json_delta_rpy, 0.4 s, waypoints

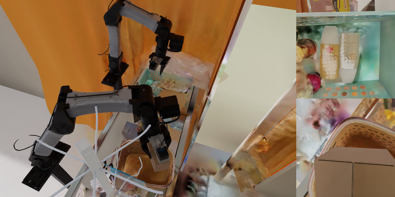R 445 -154 167, 34 -30 -89, -77 -64 -8, 57. L 275 309 118, -4 -24 -97, -100 5 3, 42. Camera 519 -435 820, -24 60 -77, 93 37 0

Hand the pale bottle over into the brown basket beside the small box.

{"right": {"position": {"x": 0.2, "y": -0.4, "z": 0.2}, "rotation": {"roll": -0.1, "pitch": -0.1, "yaw": 0.0}, "grip": 0.49}, "left": {"position": {"x": -5.6, "y": -0.8, "z": -1.9}, "rotation": {"roll": 0.4, "pitch": 1.8, "yaw": -0.5}, "grip": 0.45}}
